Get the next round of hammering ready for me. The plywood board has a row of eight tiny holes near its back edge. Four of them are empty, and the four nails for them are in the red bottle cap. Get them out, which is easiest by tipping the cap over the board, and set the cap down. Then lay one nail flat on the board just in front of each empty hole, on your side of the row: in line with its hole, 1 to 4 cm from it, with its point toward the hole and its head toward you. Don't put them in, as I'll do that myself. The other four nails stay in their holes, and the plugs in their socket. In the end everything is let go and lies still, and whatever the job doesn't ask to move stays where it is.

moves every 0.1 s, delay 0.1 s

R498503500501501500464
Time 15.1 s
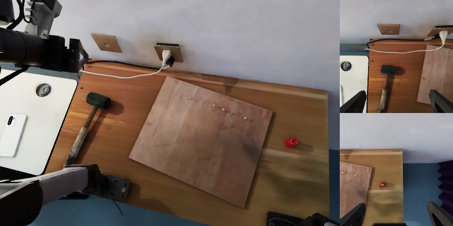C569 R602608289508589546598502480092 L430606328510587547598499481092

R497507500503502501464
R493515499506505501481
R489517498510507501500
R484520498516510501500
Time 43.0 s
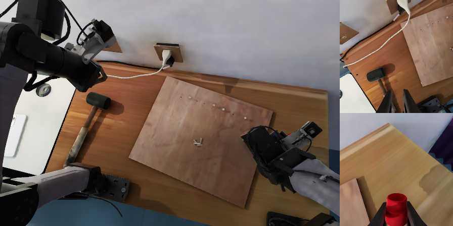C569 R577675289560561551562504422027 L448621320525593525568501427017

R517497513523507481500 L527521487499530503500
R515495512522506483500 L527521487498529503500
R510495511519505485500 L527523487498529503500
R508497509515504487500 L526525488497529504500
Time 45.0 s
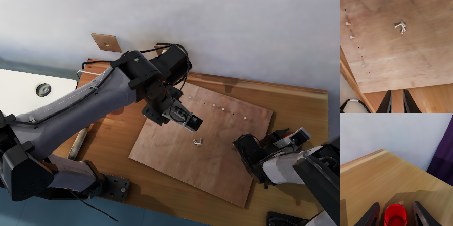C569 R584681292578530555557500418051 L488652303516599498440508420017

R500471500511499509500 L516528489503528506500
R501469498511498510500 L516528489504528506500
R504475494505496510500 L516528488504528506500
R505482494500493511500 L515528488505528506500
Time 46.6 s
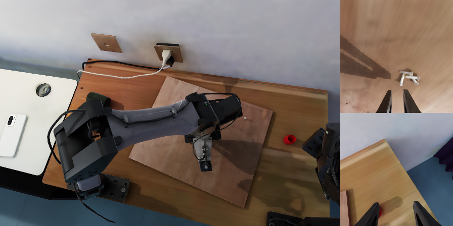C569 R596660285538576552578503438051 L510678293506600502400506493017

R486499493483480512500 L496503499500502504500
R486499493486482511500 L496502499500502503500
R487498493488484510500 L496502499500502503500
R491494495489486510500 L496502499500502503500
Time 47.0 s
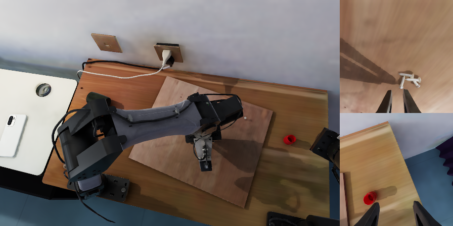C569 R596660282526587541586498449051 L510679293506600502400506494017

R491494498493489509500 L496502499500502503500
R491494497493489508500 L495502498499501503500
R492494496492489508500 L495502498499501503500
R493493499495491508500 L495502498499500503500
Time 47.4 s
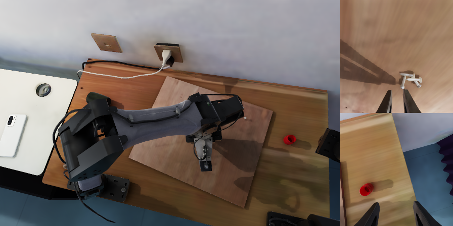C569 R596658281522592534589495455051 L511679293506600502400506495017

R492494500497493508500 L495501499
R491495499498494508500 L496501499
R491496500499495507500 L497500499
R491495502501496507500
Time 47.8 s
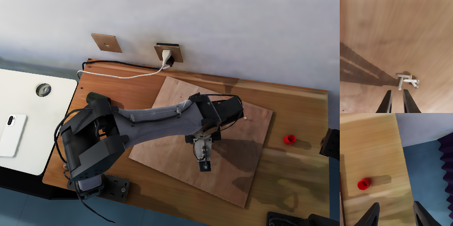C569 R597657280519594528591493460051 L510679292503600502400504495017

R491496503502497506500
R491495504503498506500
R492495505503498506500
R492495505503498506500
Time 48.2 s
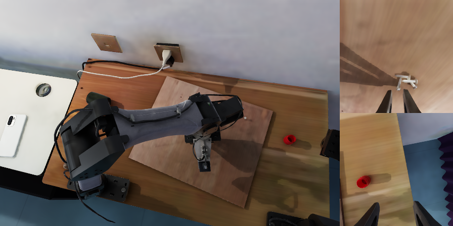C569 R597658279518595527592494461051 L509679292503600502400503495017

R493496505503499505500
R494498503502499504500
R496499501501499503500
R498499501
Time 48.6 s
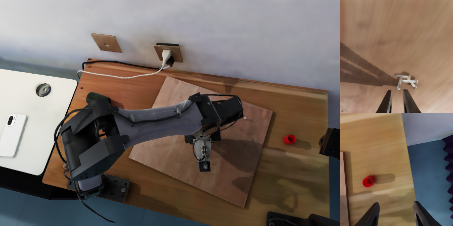C569 R595657280514595529593498462051 L509679292503600502400503495017

hold
hold
hold
hold
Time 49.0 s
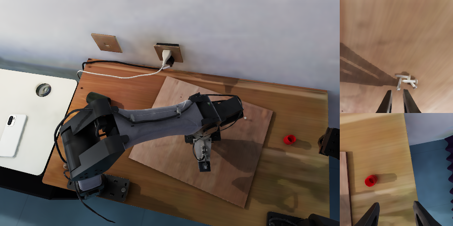C569 R595656280512595530593500463051 L509679292503600502400503495017

L500501500
L501502500
L501505500499500501500
L501508500499500502500
L500511500499500503500
L501510500
L503505501
L503502501
